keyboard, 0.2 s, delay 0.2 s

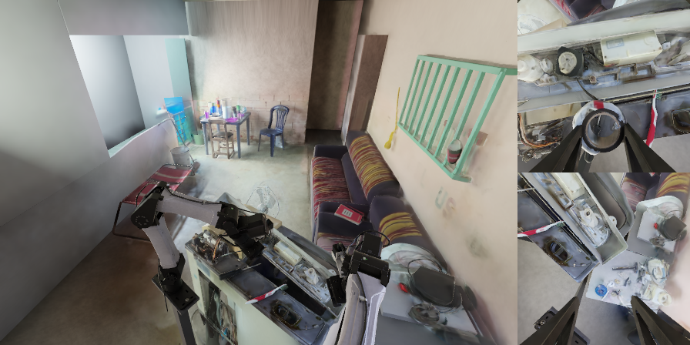R 247 635 428, 8 91 42, 98 -14 10, 70. L -14 721 666, 31 87 39, 60 14 -79, 53. Camera 855, 0 49 87, 100 0 0

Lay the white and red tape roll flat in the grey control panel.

R> a25 f20 w15 k2 q14 l3 x13 L> a29 r14 w40 i1 e2 x41
